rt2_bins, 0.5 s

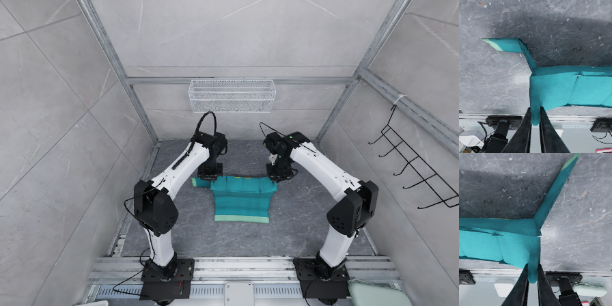R 310 -142 178, -2 0 -100, 3 -100 0, 11. L 312 140 177, -2 1 -100, 3 -100 -1, 11. Camera -47 64 799, 64 0 -77, 0 -100 0

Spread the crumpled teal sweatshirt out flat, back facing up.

0 100 127 124 127 129 128 255 99 128 124 129 129 128 255
